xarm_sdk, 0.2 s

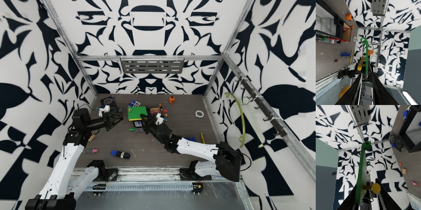R 255 39 305, 73 69 2, -13 17 -98, 30. L 233 152 338, 44 -88 -17, 10 -14 99, 25. Camera -129 -46 891, 63 -2 -77, -1 -100 1
right.set_servo_cartesian([254.7, 38.6, 304.7, -88.6, 12.5, -46.2])
right.set_gripper_position(281)
left.set_servo_cartesian([233.3, 152.4, 338.3, 99.7, 1.8, 27.0])
left.set_gripper_position(238)

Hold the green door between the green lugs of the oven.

right.set_servo_cartesian([254.8, 38.8, 304.5, -88.6, 12.5, -46.2])
right.set_gripper_position(0)
left.set_servo_cartesian([245.4, 149.2, 334.0, 100.0, 2.3, 28.6])
left.set_gripper_position(239)
